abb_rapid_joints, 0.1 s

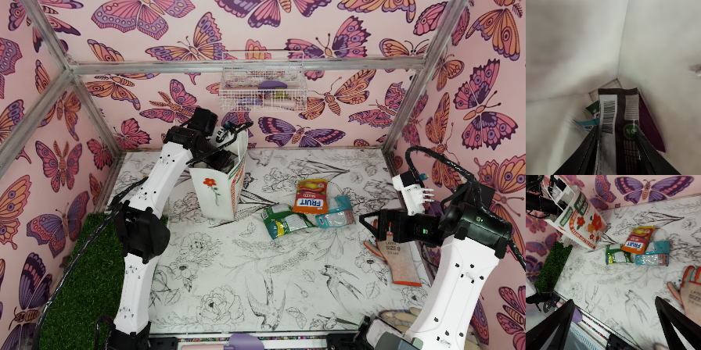R joints -34 66 83 -90 -49 -35, 223 -303 315, 59 52 -62, 30 -85 -42, 94. L joints -21 134 141 -67 6 17, 521 96 194, 44 -28 -85, -61 -79 -6, 40. Camera -112 -30 898, 63 -1 -78, -2 -100 0
T_ROB_R: MoveAbsJ [-33.7,65.9,83.2,-89.6,-49.0,-34.5], vmax, fine, tool0;
T_ROB_R: g_MoveTo 93.8;
T_ROB_L: MoveAbsJ [-20.8,133.9,141.5,-66.5,5.7,17.1], vmax, fine, tool0;
T_ROB_L: g_MoveTo 40.2;

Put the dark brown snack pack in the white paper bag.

T_ROB_L: MoveAbsJ [-20.4,134.2,141.3,-66.9,7.9,18.3], vmax, fine, tool0;
T_ROB_L: g_MoveTo 35.7;
